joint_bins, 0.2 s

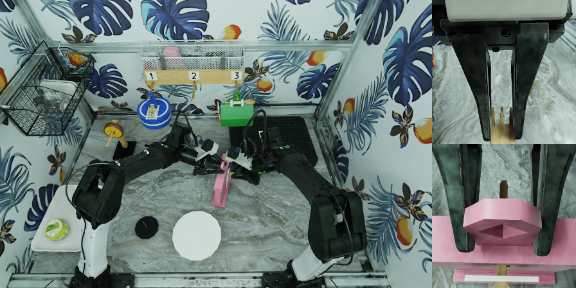R joints 12 92 68 -41 -40 -57, 334 -128 155, 16 71 -68, 98 -22 1, 20. L joints -24 120 87 -8 68 42, 346 -78 177, -23 -94 -26, -97 24 -1, 31. Camera -127 -58 898, 63 0 -78, -1 -100 0

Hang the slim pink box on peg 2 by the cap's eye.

129 128 128 129 129 130 23 128 128 128 128 128 128 65
